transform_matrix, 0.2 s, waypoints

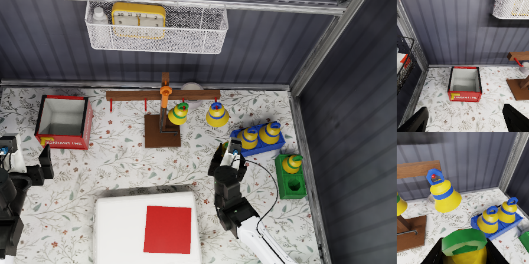R 399 -233 228, 93 -21 -30, -22 -97 -1, 46. L 357 305 337, 93 0 -36, 0 -100 0, 92. Camera 2 -2 1205, 42 -13 -90, -6 -99 12
right matrix: 0.287 -0.223 0.932 0.399 -0.079 -0.975 -0.209 -0.233 0.955 -0.014 -0.297 0.228; gripper: 0.046
left matrix: 0.355 -0.003 0.935 0.357 0.001 -1.000 -0.004 0.305 0.935 0.002 -0.355 0.337; gripper: 0.092

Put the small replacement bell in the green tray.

right matrix: 0.290 -0.189 0.938 0.391 -0.061 -0.982 -0.179 -0.267 0.955 -0.006 -0.297 0.207; gripper: 0.000
left matrix: 0.355 -0.004 0.935 0.357 0.000 -1.000 -0.004 0.305 0.935 0.002 -0.355 0.337
